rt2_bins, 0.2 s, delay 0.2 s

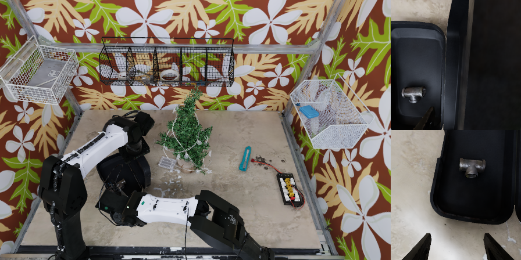R 200 184 63, 44 35 -83, 66 -75 3, 66. L 388 171 115, 22 20 -96, 58 -81 -3, 55. Camera -104 -75 877, 64 0 -77, 0 -100 0

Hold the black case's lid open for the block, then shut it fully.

0 122 127 129 127 128 129 69 122 138 132 118 121 127 0
